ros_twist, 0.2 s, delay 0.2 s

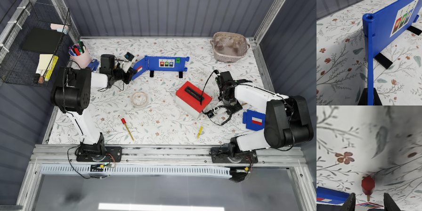R 226 -319 33, 16 -34 -92, 91 42 1, 35. L 428 165 67, 59 -62 -51, -73 -69 -1, 4. Camera -196 23 840, 47 2 -88, 1 -100 -1

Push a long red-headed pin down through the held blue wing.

right_twist: {linear: {x: 0.002, y: -0.004, z: -0.010}, angular: {x: 0.00, y: 0.00, z: 0.00}}
right_gripper: {position: 0.036}
left_twist: {linear: {x: 0.000, y: 0.000, z: 0.000}, angular: {x: 0.00, y: 0.00, z: 0.00}}
left_gripper: {position: 0.000}
